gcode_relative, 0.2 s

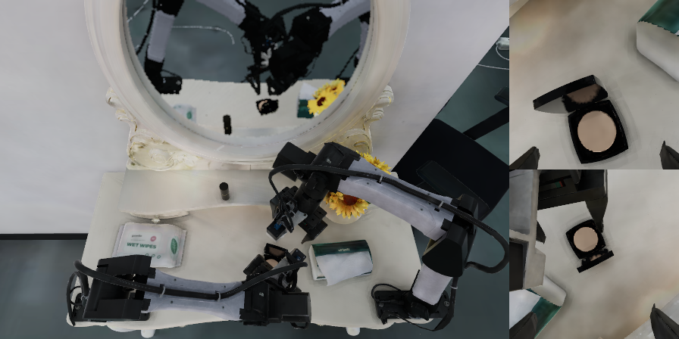R 161 -62 187, -27 28 -92, 71 71 1, 87. L 77 -30 84, 58 -25 -78, -61 -76 -21, 90. Camera -91 37 928, 49 -2 -87, -1 -100 1

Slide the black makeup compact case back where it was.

T1 G91 G1 X0.0 Y0.0 Z0.0 A0.0 B0.0 C0.0 S87.7
T2 G91 G1 X0.8 Y0.7 Z-10.9 A-4.5 B2.5 C7.8 S91.8
